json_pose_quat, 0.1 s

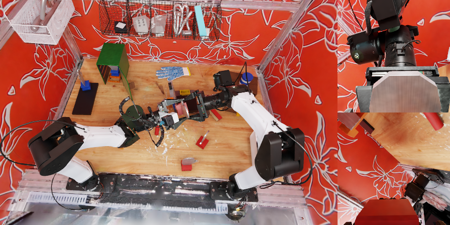R 280 -74 211, -5 88 -48, -69 -38 -62, 73. L 247 -63 264, 36 -92 14, -69 -36 -62, 69. Camera -118 -13 857, 50 1 -86, 6 -100 2
{"right": {"position": [0.280, -0.074, 0.211], "rotation": [0.465, -0.803, 0.309, 0.210], "gripper": 0.073}, "left": {"position": [0.247, -0.063, 0.264], "rotation": [0.192, 0.387, -0.530, 0.730], "gripper": 0.069}}

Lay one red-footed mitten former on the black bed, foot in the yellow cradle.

{"right": {"position": [0.282, -0.072, 0.211], "rotation": [0.463, -0.804, 0.309, 0.210], "gripper": 0.074}, "left": {"position": [0.248, -0.062, 0.261], "rotation": [0.192, 0.390, -0.533, 0.726], "gripper": 0.028}}
